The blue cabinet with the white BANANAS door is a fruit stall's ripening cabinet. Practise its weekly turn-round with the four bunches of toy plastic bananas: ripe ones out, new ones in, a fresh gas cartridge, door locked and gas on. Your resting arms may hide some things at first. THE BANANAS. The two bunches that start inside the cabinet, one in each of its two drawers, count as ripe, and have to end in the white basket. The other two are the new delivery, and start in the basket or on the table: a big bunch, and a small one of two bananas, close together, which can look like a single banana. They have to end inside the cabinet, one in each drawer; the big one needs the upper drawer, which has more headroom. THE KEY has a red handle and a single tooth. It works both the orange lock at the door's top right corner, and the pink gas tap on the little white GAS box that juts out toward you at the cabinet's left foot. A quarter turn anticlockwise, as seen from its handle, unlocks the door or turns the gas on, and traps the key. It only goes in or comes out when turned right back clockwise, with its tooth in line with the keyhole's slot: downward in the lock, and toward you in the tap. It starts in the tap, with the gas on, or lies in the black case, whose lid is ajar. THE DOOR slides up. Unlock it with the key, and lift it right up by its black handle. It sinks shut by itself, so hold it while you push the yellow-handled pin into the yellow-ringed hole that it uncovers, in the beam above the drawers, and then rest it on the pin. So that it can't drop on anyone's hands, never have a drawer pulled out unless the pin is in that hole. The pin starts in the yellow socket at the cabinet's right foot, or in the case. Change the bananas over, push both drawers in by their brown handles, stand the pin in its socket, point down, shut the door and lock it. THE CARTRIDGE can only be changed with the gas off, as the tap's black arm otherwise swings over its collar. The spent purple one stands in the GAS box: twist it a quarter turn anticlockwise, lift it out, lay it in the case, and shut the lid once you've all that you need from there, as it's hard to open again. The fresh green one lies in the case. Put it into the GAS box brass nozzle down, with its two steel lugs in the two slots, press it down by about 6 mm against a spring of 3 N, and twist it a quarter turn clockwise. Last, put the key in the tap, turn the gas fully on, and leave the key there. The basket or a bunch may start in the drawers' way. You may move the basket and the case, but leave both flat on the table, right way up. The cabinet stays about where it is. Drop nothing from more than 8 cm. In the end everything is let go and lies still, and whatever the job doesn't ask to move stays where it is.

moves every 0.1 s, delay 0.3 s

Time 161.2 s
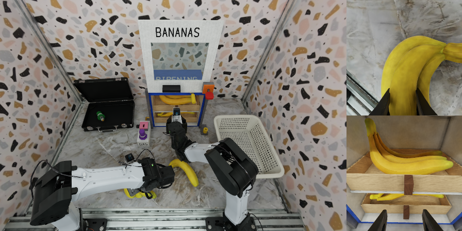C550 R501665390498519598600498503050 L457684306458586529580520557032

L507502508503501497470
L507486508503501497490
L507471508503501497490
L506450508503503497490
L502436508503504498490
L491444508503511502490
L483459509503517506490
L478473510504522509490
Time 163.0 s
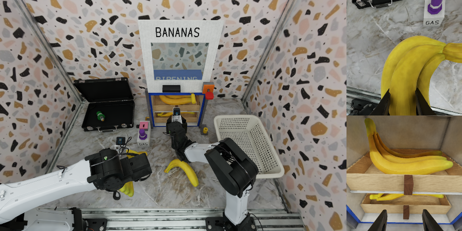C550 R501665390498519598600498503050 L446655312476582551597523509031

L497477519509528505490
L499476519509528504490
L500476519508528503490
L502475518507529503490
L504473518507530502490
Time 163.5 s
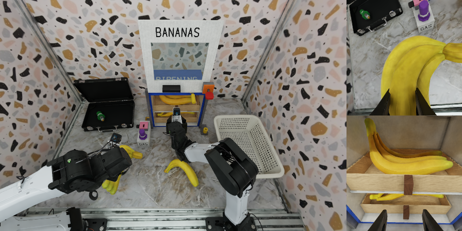C550 R501665390498519598600498503050 L439648317488579560593530479031

L506471518507530502490
L507469518508531501490
L511468517509528499490
L513465517510526497490
L517471515510520496490
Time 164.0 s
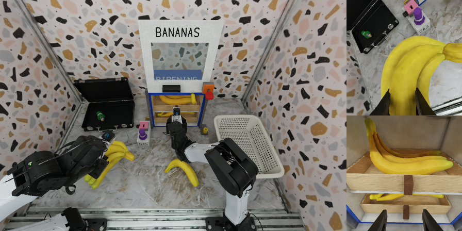C550 R501665390498519598600498503050 L432641321500578563581537454031

L519479515510514495490
L519486514509509494490
L517488515509505493490
L515488515509503493490
L514486515509502493490
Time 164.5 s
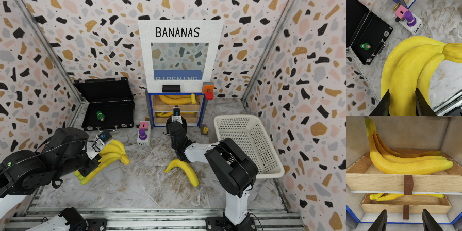C550 R501665390498519598600498503050 L430638322510578561568540438031

L514484516509502493490
L514484516509502493490
L514484515509502493490
L514484515508502493490
L514485515508502493490
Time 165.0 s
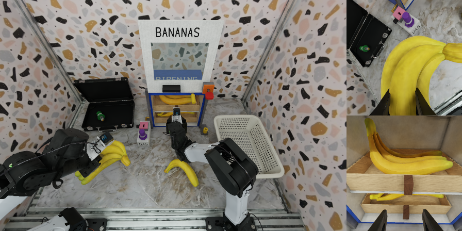C550 R501665390498519598600498503050 L431639322511578561566540437031

L514485515508502493490
L514485515509501493490
L513484515509501493490
L513484516509501493490
L513484516509501493490
L513484515509501493490
L513484515508501493490
L500500500500500500490
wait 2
L505494506503500497490
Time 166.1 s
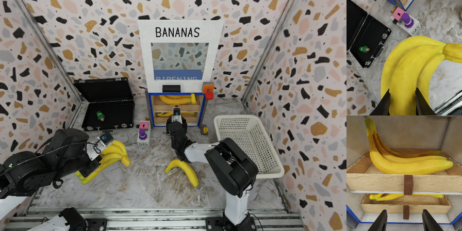C550 R501665390498519598600498503050 L431639322512578561566540436031

L507492510505500496490
L508491510505500496490
L508491510505500496490
L506493508504500497490
L502497503502500499490
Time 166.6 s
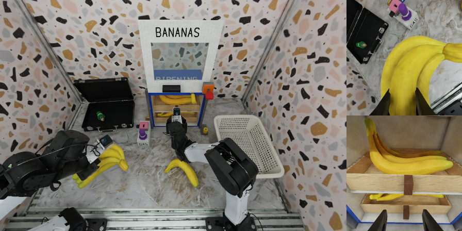C550 R501665390498519598600498503050 L429641319509581558565539435031

L500499501500500500490
L501499502
L503497504
L505495507504500497490
L506494508504500497490
L506494508504500497490
L506493509504500497490
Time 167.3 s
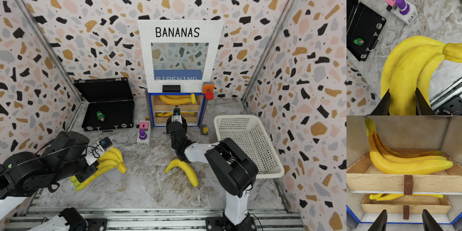C550 R501665390498519598600498503050 L428642317507583555564538433031

L507493509505500497490
L507493509505500497490
L507493509505500497490
L507493510505500497490
L507493510505500497490
L507493509505500496490
L506493510505500496490
L507493510505500497490
L507493510505500497490
L508493510504500497490
R502499512500500500490 L507493510504500497490
R505498524500500500490 L507493510504500497490
R504498530500500500494 L507493510505500497490
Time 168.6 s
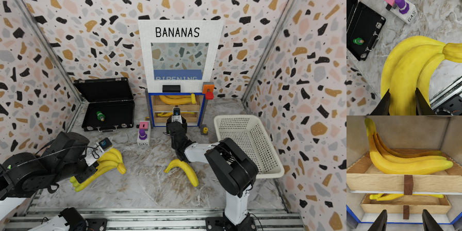C550 R501665390498519598600498503050 L428643317507584555563539433031

R502502529 L507493510505500497490
R497506520497497498500 L507493510505500497490
R494507514497496497500 L507493510505500497490
R495508511496496497500 L507493510505500497490
R495507511497497497500 L507493510504500496490
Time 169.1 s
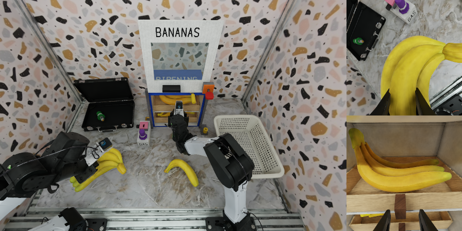C550 R504662400501515599600501499040 L427643317507584555563539433031

R496507508497497497500 L506494509504500497490
R497508504497498498500 L505495506503500498490
R497508500497498498500 L504497505
R497508499497498498500 L503497504
R497507500497498498460 L503497504
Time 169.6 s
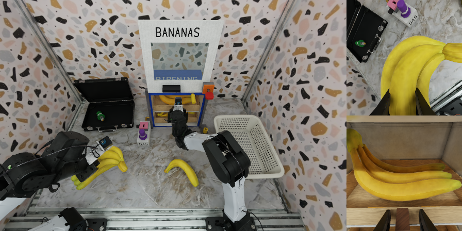C550 R503661404500516599600500500040 L428642318508582557564539434031

R497507500497498498460 L503498504
R497506500498498498483 L503498504
R500506500498499498485 L503497504
R500506500498499498485 L503498504
R499506500498499498485 L503498504
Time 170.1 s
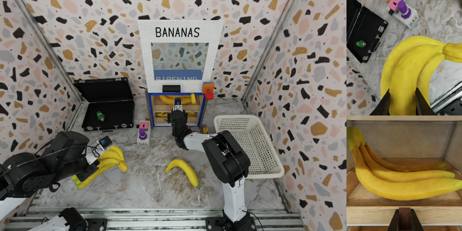C550 R503662404499517599600500502016 L429641318508582557564539434031

R500508487 L502498503
R500509474 L502498503
R501510459 L502498503
R504511450497500499490 L502498503
R503511462497500499490 L502498503
R503511463497500499490 L502498503
R503512460497500499490 L502498503
R504512464496500498490 L501499502
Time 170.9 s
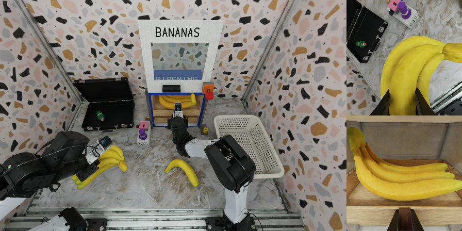C550 R503662394498515599600499502016 L429641319509582557564539434031

R504512461496500499490 L501499501
R503513459496500499490
R504513463496500498490
R504513461496500498490
R504513458496500499490
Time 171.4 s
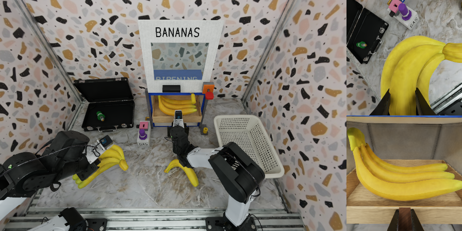C550 R503662383498515599600499502016 L429641319509581558564540435031

R504513464496500498490
R504513462496500498490
R503513461496500498490
R504513466496500498490
R504513467496500498490
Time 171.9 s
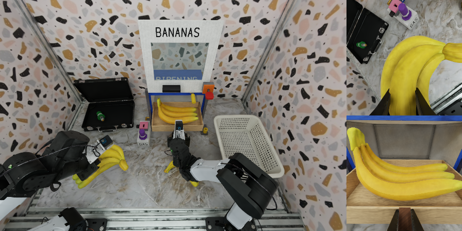C550 R503662369498515599600499502016 L429641319509581558564540435031

R503513470496500498490
R504513471496500498490
R503513479496500498490
R503512487496500498490
R503512489496500498490
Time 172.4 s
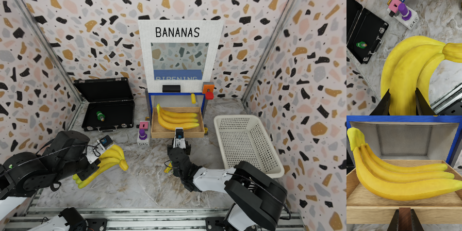C550 R503662359498515599600499502016 L429641319509581558564540435031

R503512489496500498490
R503512490496500498490
R503512489496500498490
R503512489496500498525
R503512489496500498525
R503512490496500498521
R505508493497500499500
R504505495
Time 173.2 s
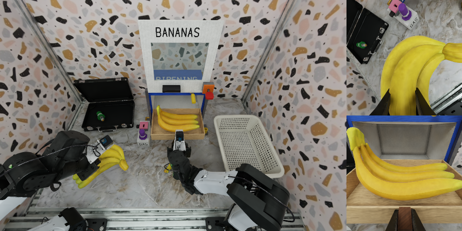C550 R503663357498515599600499502029 L429641319509581558564540435031

R503501496
R503495490
R503489484
R503485481
R504487481
